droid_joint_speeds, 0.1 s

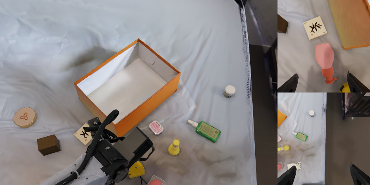R joints -13 77 100 -85 -6 -12, 276 -275 323, 48 0 -88, 2 -100 1, 92. L joints -36 67 36 -50 -30 -69, 203 189 81, 40 33 -85, 60 -80 -3, 83. Camera -13 50 815, 51 9 -85, 17 -98 0

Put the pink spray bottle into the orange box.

[0.00, 0.00, 0.00, 0.00, 0.00, 0.00, 0.00, 0.09, -0.02, -0.10, 0.20, 0.00, 0.16, 0.11]
